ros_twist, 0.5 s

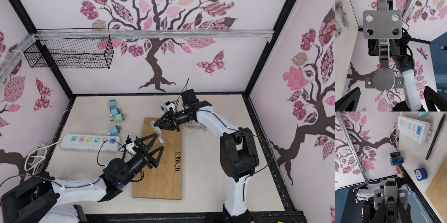R 348 -8 220, -20 95 -24, -5 -25 -97, 16. L 251 -14 239, 70 -70 14, 5 24 97, 94. Camera -118 -52 883, 63 0 -77, -2 -100 -1

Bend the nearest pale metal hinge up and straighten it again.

right_twist: {linear: {x: 0.000, y: 0.000, z: 0.000}, angular: {x: 0.00, y: 0.00, z: 0.00}}
right_gripper: {position: 0.000}
left_twist: {linear: {x: 0.021, y: -0.028, z: 0.003}, angular: {x: 0.01, y: 0.00, z: -0.02}}
left_gripper: {position: 0.094}
